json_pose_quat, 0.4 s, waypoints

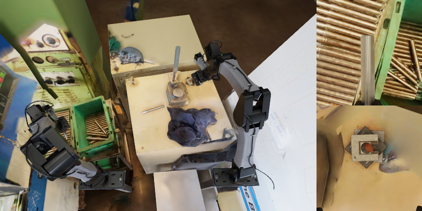R 489 -193 108, 31 16 -94, 43 -90 -1, 91. L 249 536 43, 32 19 -93, 51 -86 0, 13. Camera -89 45 908, 46 0 -89, -2 -100 -1
{"right": {"position": [0.489, -0.193, 0.108], "rotation": [0.043, -0.961, -0.215, -0.168], "gripper": 0.091}, "left": {"position": [0.249, 0.536, 0.043], "rotation": [0.051, -0.946, -0.262, -0.185], "gripper": 0.013}}

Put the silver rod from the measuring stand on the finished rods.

{"right": {"rotation": [0.043, -0.961, -0.214, -0.167], "gripper": 0.092}, "left": {"position": [0.230, 0.597, -0.012], "rotation": [0.084, -0.901, -0.381, -0.188], "gripper": 0.000}}
